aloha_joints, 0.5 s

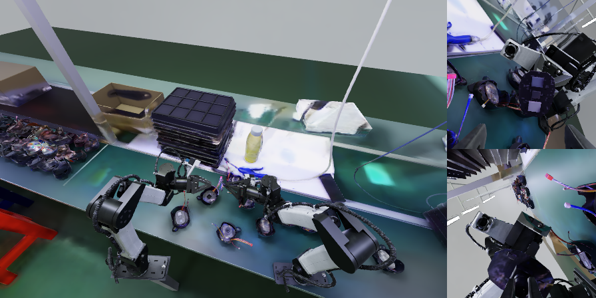R joints 31 86 29 47 -36 103, 283 -21 165, 37 91 -15, -35 -1 -94, 11. L joints -15 100 34 60 72 -44, 291 66 158, 5 -100 -4, -63 -6 77, 66. Camera -118 -3 831, 68 1 -73, 4 -100 2
[-0.261, 1.744, 0.587, 1.040, 1.255, -0.770, 0.70, 0.548, 1.509, 0.507, 0.814, -0.622, 1.789, 0.12]

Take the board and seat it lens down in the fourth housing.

[-0.266, 1.742, 0.597, 1.125, 1.301, -0.807, 0.70, 0.547, 1.499, 0.506, 0.813, -0.636, 1.787, 0.00]
